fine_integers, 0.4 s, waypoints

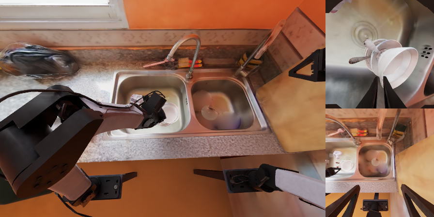R 273 -353 515, 50 0 -87, 0 -100 0, 92. L 296 52 159, 32 -30 -90, 29 -87 40, 14. Camera 62 56 748, 44 -4 -90, -4 -100 2
27265,-35341,51505,-30320,90,-8118,9200,29565,5166,15918,27018,5033,3681,1358

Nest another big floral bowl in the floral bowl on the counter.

27263,-35336,51518,-30317,91,-8123,9200,29835,4985,16504,26940,5014,3756,0
